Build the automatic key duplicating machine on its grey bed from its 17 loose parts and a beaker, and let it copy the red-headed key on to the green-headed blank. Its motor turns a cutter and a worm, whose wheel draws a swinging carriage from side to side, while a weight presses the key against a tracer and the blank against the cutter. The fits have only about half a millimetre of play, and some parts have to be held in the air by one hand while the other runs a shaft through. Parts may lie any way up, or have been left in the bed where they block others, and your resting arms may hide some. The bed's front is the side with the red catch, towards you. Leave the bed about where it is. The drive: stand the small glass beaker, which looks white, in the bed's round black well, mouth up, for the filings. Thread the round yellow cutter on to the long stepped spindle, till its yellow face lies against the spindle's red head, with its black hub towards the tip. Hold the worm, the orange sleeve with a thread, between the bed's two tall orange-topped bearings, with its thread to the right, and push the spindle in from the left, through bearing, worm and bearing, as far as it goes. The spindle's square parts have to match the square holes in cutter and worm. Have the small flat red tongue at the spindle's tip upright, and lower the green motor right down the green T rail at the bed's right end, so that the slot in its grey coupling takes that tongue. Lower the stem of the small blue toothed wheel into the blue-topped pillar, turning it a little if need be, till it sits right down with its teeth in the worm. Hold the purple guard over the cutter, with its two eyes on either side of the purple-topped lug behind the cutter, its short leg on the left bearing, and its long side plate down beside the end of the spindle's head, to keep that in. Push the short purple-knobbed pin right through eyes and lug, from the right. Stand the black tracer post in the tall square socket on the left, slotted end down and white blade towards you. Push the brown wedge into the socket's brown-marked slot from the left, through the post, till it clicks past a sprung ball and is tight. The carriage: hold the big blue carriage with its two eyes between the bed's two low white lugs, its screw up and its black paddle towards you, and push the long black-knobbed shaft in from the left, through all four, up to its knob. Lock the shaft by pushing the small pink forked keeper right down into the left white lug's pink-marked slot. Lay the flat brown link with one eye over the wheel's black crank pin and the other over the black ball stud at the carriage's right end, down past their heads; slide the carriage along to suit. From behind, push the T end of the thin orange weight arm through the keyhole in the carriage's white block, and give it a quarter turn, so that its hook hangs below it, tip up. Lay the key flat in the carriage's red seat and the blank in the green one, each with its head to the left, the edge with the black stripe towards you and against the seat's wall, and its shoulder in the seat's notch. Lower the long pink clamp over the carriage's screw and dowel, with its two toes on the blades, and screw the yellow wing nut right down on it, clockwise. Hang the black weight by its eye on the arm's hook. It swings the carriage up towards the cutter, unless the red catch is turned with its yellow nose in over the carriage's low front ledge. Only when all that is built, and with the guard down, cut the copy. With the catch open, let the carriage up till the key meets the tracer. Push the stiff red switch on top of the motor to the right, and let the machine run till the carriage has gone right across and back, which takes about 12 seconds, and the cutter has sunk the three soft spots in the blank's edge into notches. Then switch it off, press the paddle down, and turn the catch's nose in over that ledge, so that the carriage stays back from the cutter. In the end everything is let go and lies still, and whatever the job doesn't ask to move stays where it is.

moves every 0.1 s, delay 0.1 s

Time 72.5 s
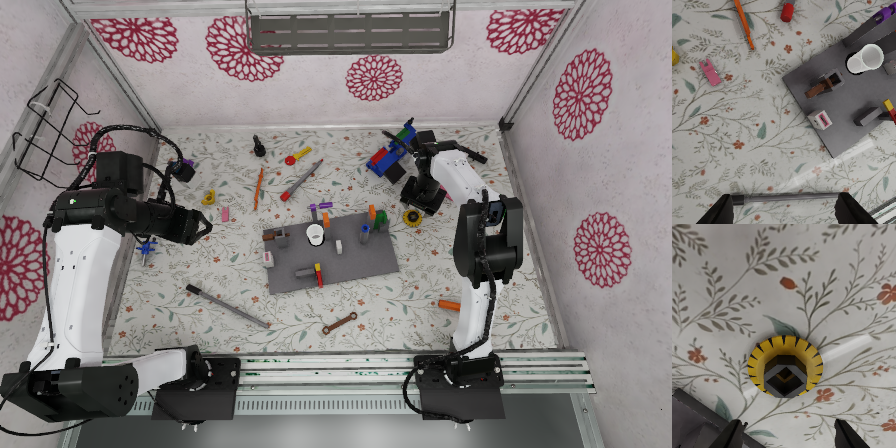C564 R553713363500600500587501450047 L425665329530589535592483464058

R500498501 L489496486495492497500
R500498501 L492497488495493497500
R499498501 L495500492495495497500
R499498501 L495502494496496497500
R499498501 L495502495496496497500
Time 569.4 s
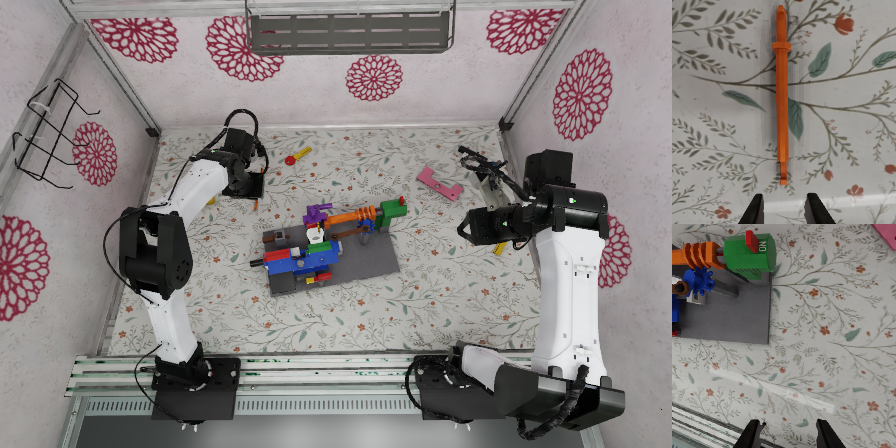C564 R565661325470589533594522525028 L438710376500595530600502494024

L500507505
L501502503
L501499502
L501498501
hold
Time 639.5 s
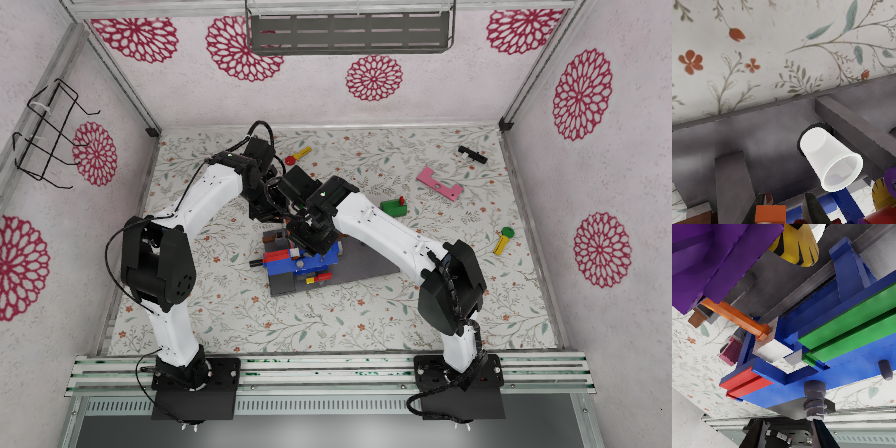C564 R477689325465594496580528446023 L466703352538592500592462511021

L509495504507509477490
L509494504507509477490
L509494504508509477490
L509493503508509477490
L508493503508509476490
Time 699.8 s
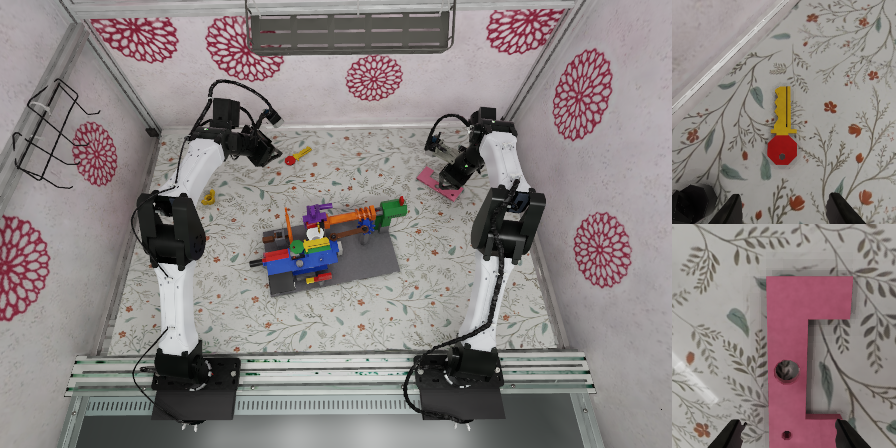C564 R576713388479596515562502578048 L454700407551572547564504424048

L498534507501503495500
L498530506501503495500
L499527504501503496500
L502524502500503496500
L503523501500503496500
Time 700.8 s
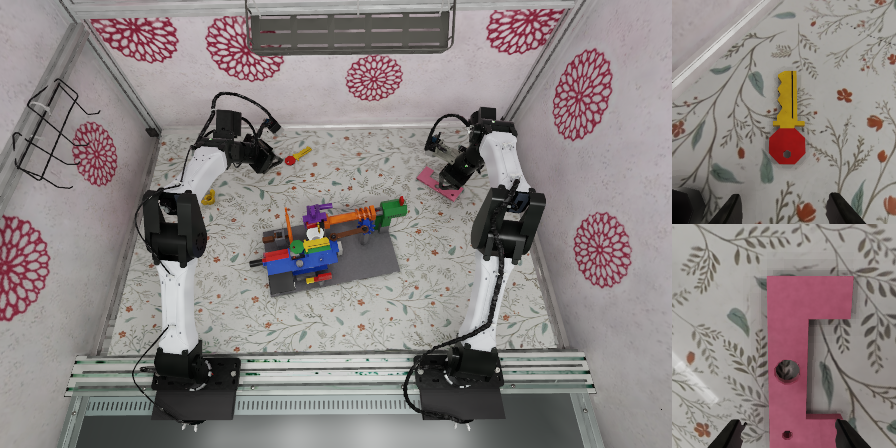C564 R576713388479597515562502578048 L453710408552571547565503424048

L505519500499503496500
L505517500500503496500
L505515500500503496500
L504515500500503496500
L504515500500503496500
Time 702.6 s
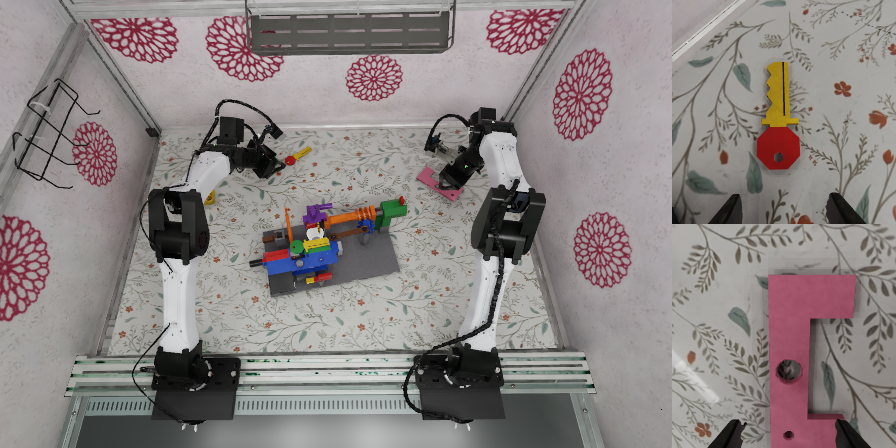C564 R576714388479597515562502578048 L454716408556570545562500422048

L500498500
L505505504
L509510507498499500500
L510512509
L510515510
L510519507497499501500
L510516504
L511514504
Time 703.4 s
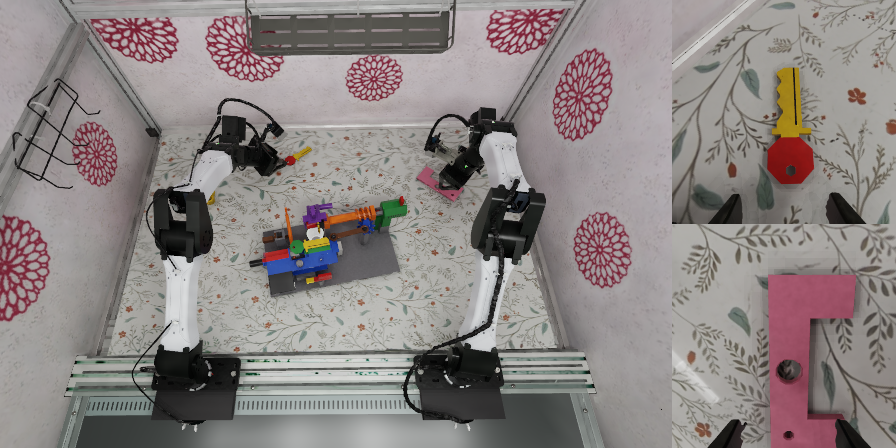C564 R576714388479597515562502578048 L455718412556569545563500422049

L510513504
L509513505
L509514505
L509516504
L510515505
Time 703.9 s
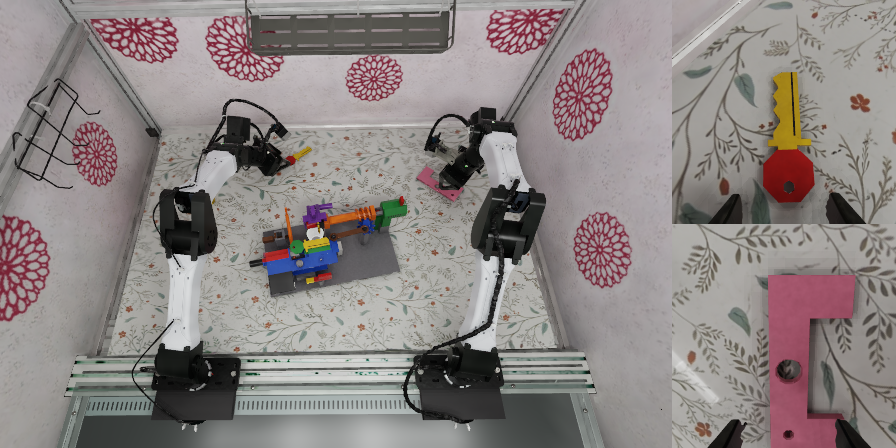C564 R576714388479597515562502578048 L457720413557569545562500422049

L508513503
L506511502
L504509501
L503509502
L503509502
L503509502
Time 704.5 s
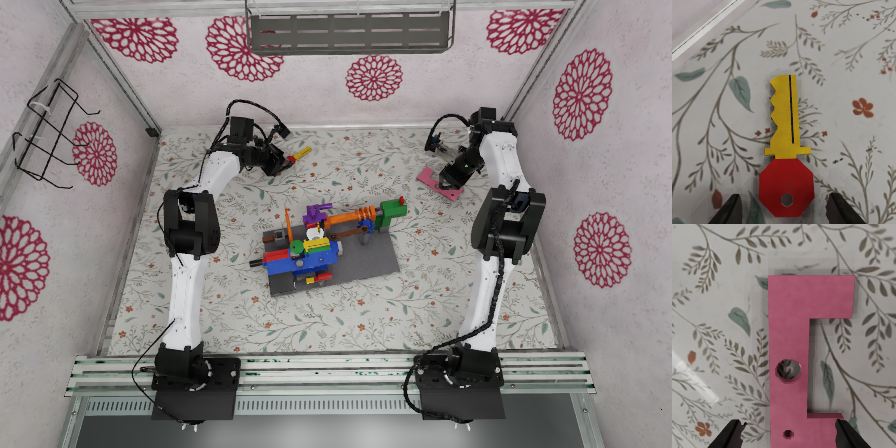C564 R576713388479597515562502578048 L459722414557569545562500422049

L503508500
L503506499
L501503500
hold
hold
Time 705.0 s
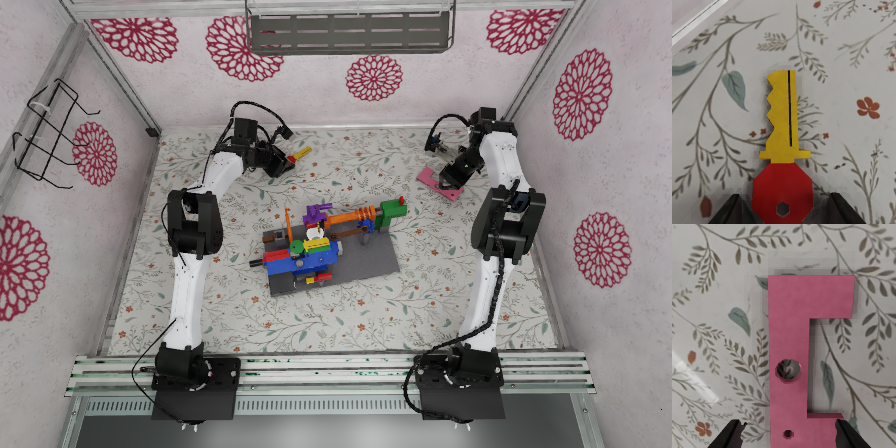C564 R576713388479597515562502578048 L460724414555571544563499422049

hold
L499499501501500499460
L499499500501500499460
L499499500501500499468
L500499500501500499468
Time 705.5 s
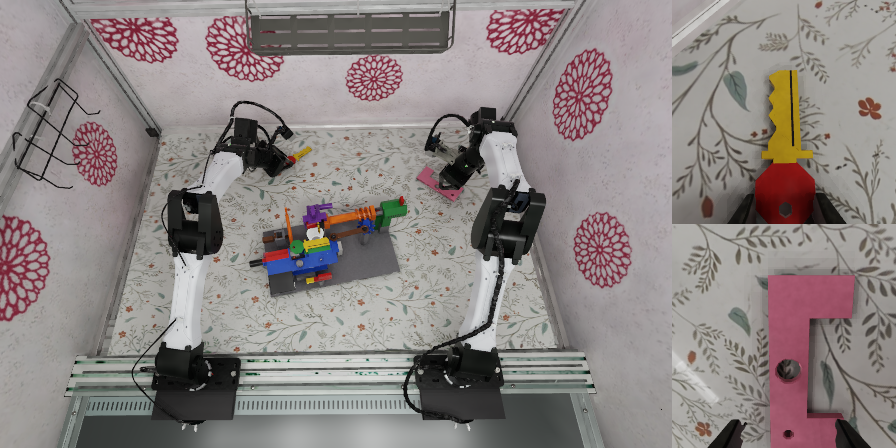C564 R576713388479597515562502578048 L460724414555571544563499423033

L500499500501500499468
hold
hold
L501499497
L500500496
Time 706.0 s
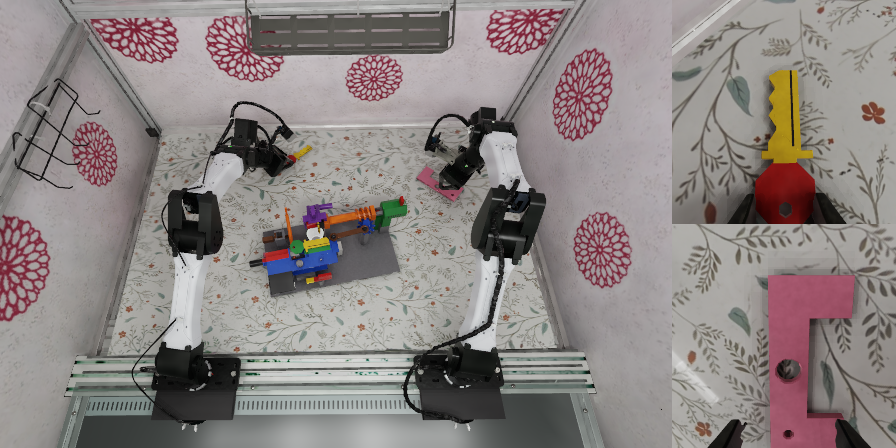C564 R576713388479597515562502578048 L460724415556569546563500423033

L500500497
L500500497
L500500497
L499500497
L499500497
L500500497
L500500497
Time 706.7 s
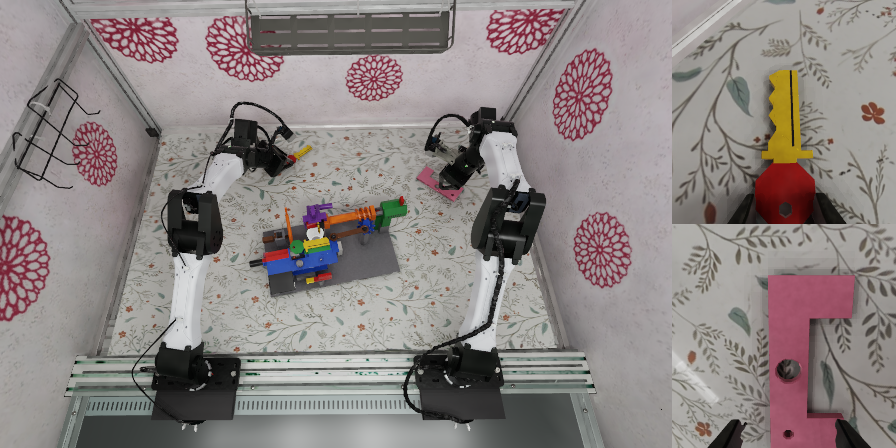C564 R576713388479597515562502578048 L460724415556569546563500423033

L500500498
hold
hold
hold
hold
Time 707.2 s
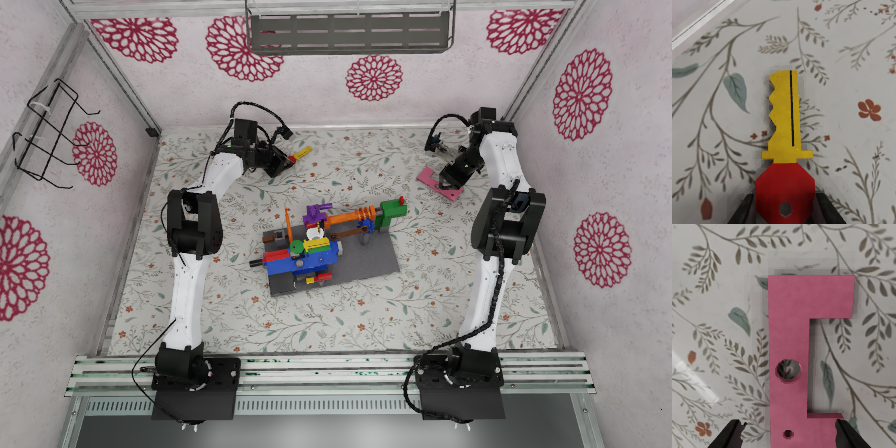C564 R576713388479597515562502578048 L460724414556570545563499423033

L500490497499501501490
L500481495498501501490
L497463489500503501490
L494445486504506502490
L492429479508509502490
L493417476513511502490
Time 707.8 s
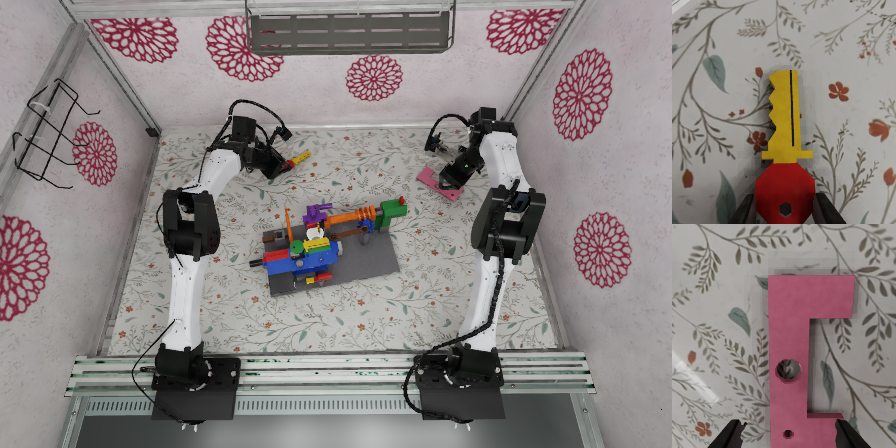C564 R576713388479597515562502578048 L459720407555575537561494421033

L491418469514511501490
L490425464514512500490
L491437458513513500490
L491445455513513500490
L493456458512512500490
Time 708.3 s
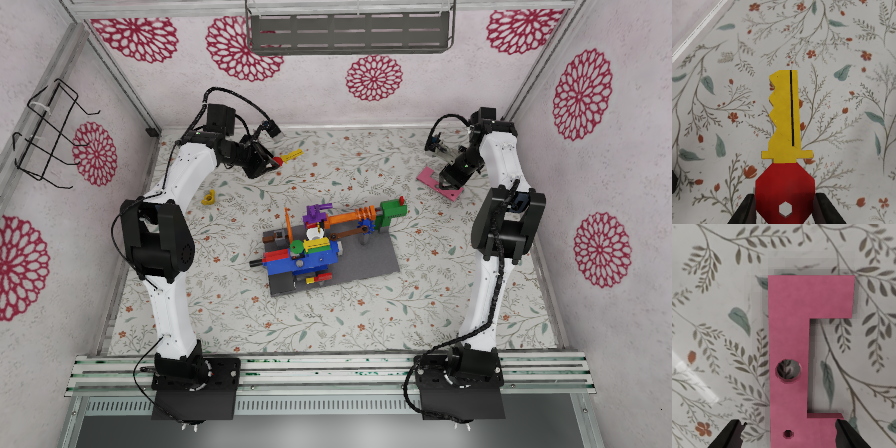C564 R576713388479597515562502578048 L455694390557574536552502414033

L495462464512511500490
L497466469512510499490
L498476482511508499490
L498478480510508498490
L498479477511508498490
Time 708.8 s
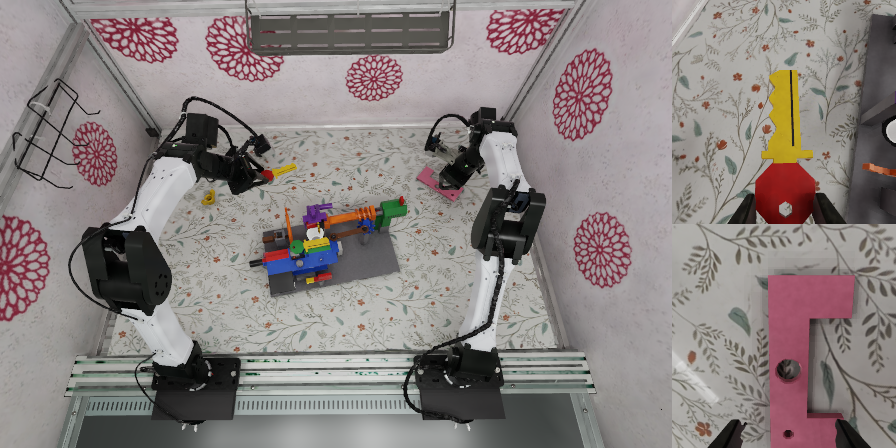C564 R576713388479597515562502578048 L452684373558574533543507410033

L497479468510509498490
L499478480511507498490
L499478480512507498490
L499484476511507498490
L497488467510508498490
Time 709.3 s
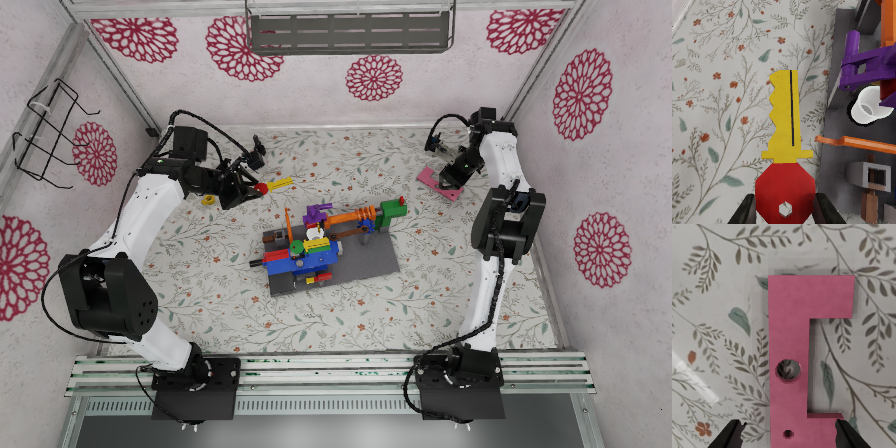C564 R576713388479597515562502578048 L451681359560574531536510407033

L499486481510507498490
L500487481511507497490
L501493477511508497490
L499498467510508498490
L501492481511507498490
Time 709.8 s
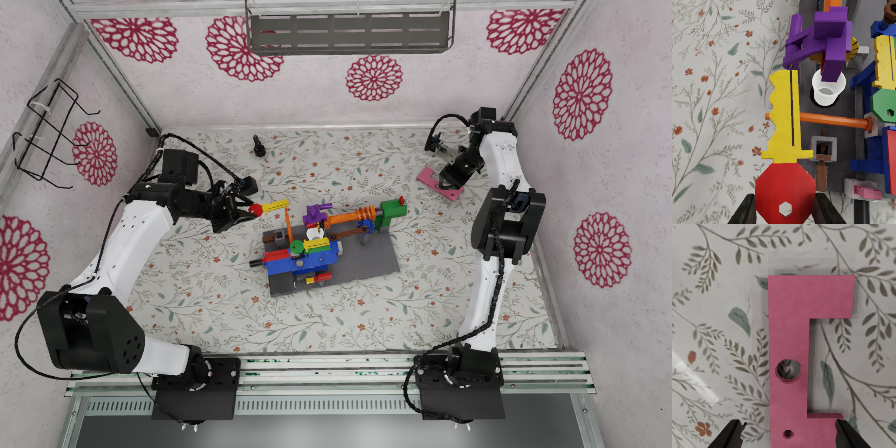C564 R576713388479597515562502578048 L449681344561573529530513405033

L501493483512507497490
L501500480511507497490
L500507472510508497490
L502500485511506497490
L503500492512505497490
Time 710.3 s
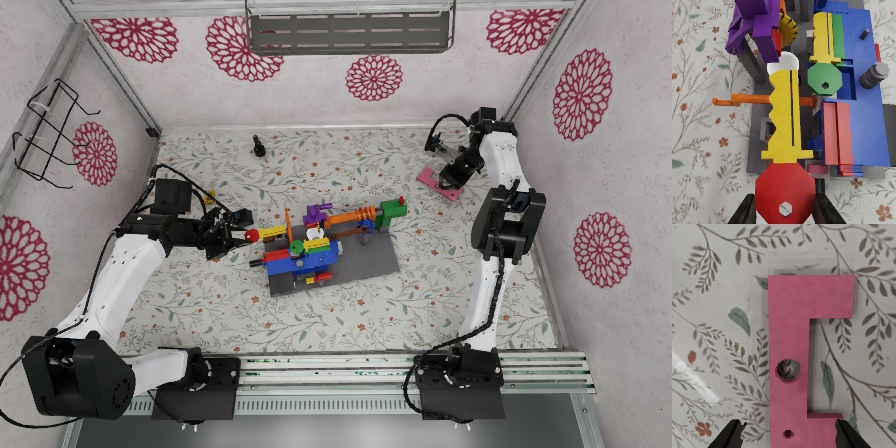C564 R576713388479597515562502578048 L448685330563573528524516404033

L503504496511504497490
L502508495510504497490
L502505498510504497490
L503502504510503497490
L503501507509503497490
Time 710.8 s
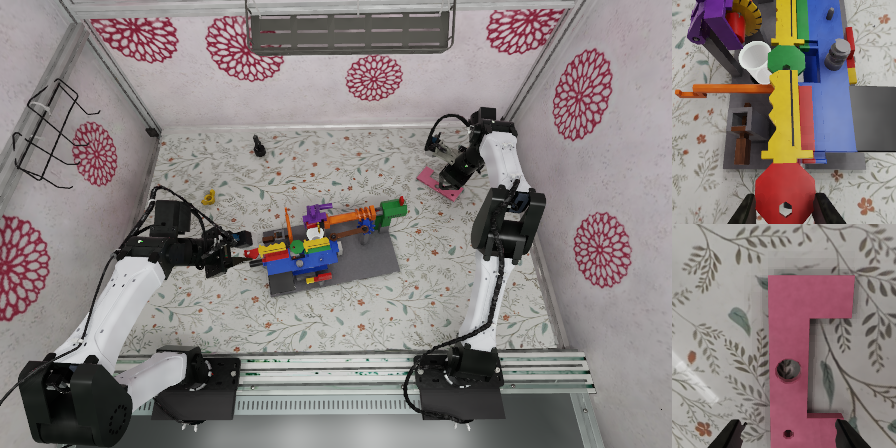C564 R576713388479597515562502578048 L447690322563572528521519404033

L503501509508502497490
L503500510507502497490
L504500510507502496490
L503501510506502496490
L503501509506502496490
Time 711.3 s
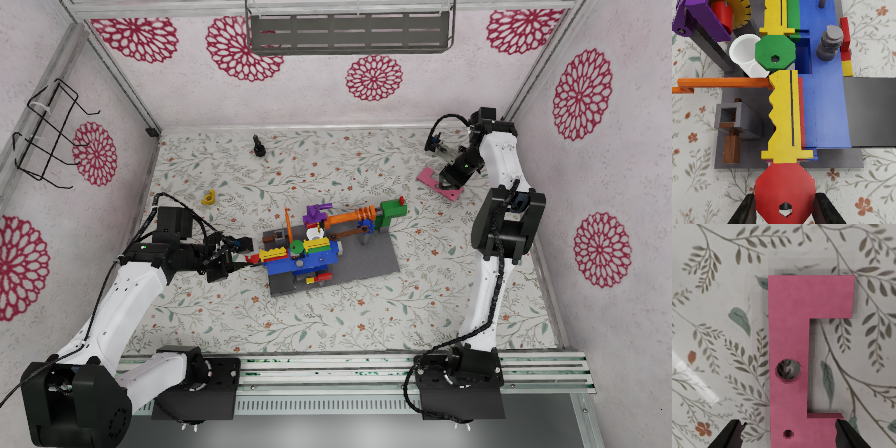C564 R576713388479597515562502578048 L447693321564572528520519404033

L503499510506502497490
L504497511506502497490
L504495512506501497490
L504496511506501497490
L504496511506501497490
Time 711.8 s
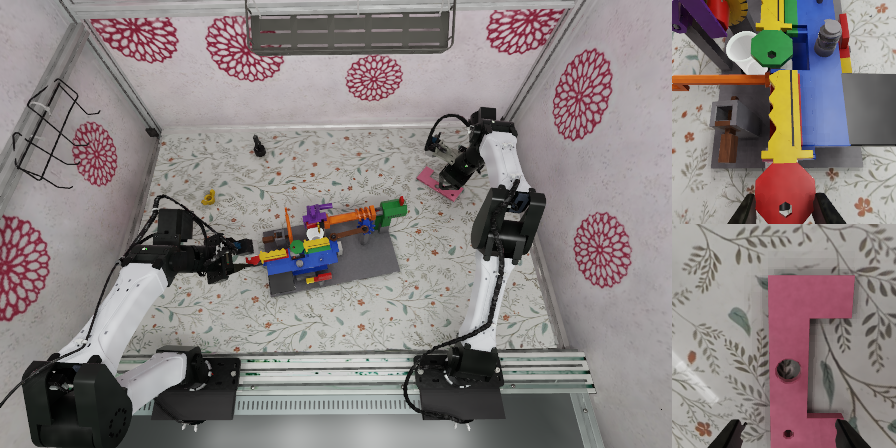C564 R576713388479597515562502578048 L447694321564572528520519404033

L504496510506502497490
L503496509505502497490
L503497507503501498490
L501498505
L500498503
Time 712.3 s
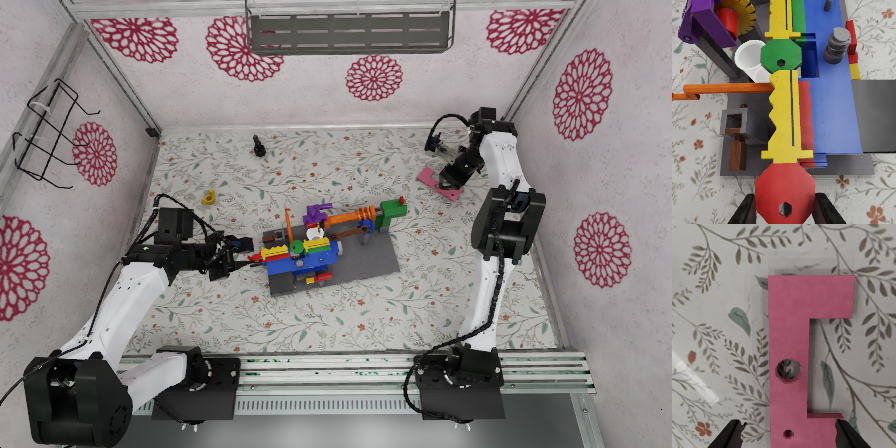C564 R576713388479597515562502578048 L448694323566569530520523405033

hold
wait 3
L499501502501500500490
L498503503502501500490
L498506503
L498508501500501500490
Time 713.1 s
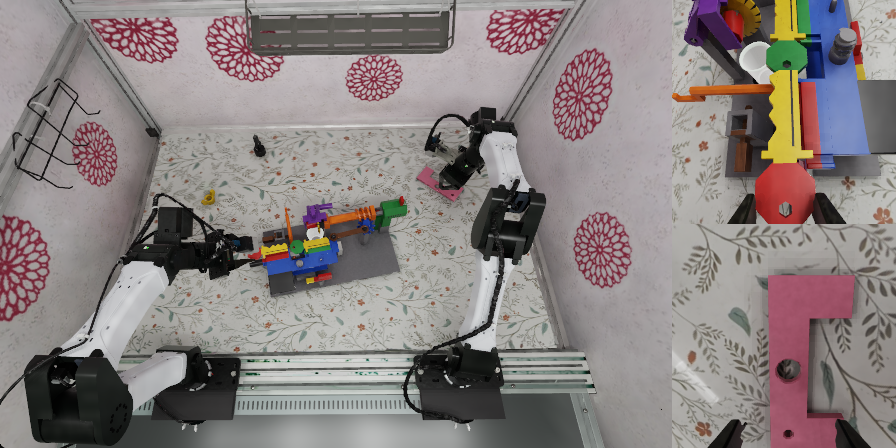C564 R576713388479597515562502578048 L448694324566568531519524405033

L499508499
L499506498
L500504497
L500503497
L500503497
